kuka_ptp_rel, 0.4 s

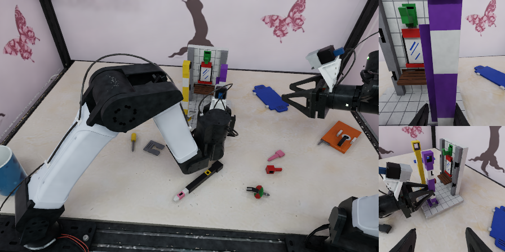R joints -15 74 43 -16 -64 -44, 318 -234 193, 52 79 -31, 84 -55 0, 58. L joints -58 134 61 71 -53 -1, 380 -62 91, 99 -10 -1, -10 -99 -1, 30. Camera -193 5 543, 72 2 -69, 5 -100 3

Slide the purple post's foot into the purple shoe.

R: GRIP(58.7)
L: PTP_REL {A1 -2.45, A2 -1.49, A3 -3.55, A4 2.38, A5 -2.77, A6 -0.16}
L: GRIP(29.4)
